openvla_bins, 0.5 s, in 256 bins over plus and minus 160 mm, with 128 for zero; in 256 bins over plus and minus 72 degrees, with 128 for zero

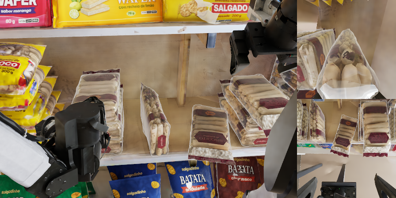R 210 -59 509, -5 48 88, 99 -5 9, 92. L -131 26 643, -9 -47 88, -2 -88 -47, 51. Camera 534, 0 -85 -52

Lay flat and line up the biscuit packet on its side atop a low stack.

128 128 128 128 128 128 255 128 129 129 128 128 128 124
